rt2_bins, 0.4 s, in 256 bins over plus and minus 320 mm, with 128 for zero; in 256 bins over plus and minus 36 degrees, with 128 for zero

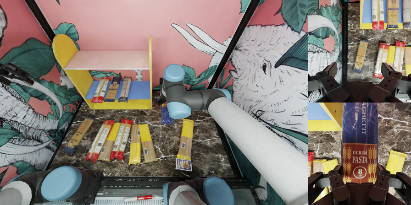R 404 -110 257, 25 2 -97, 7 -100 0, 58. L 290 485 486, 26 1 -97, 6 -100 0, 85. Camera -27 -59 798, 63 3 -77, 6 -100 1

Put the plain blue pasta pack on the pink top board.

0 110 169 178 129 114 128 200 128 128 128 128 128 128 0
